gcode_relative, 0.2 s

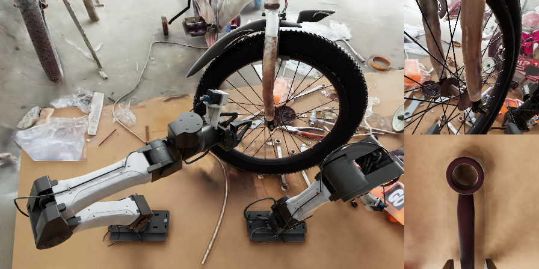R 112 -478 16, 8 -2 -100, -72 69 -8, 26. L 200 -77 327, 55 -83 -8, -74 -53 40, 56. Camera -176 40 843, 54 -2 -84, 0 -100 2

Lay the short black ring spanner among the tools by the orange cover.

T1 G91 G1 X0.6 Y-0.1 Z-3.0 A0.2 B0.1 C-0.1 S21.9
T2 G91 G1 X0.0 Y0.0 Z0.0 A0.0 B0.0 C0.0 S56.5
